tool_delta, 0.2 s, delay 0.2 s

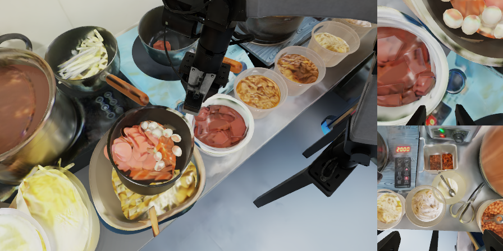R 615 277 721, -31 89 34, 76 1 66, 92. L 21 453 311, -19 97 -17, -95 -14 27, 34. Camera 591, 0 89 45, 100 0 0

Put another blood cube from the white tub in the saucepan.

R500500500 L517469516509496478501
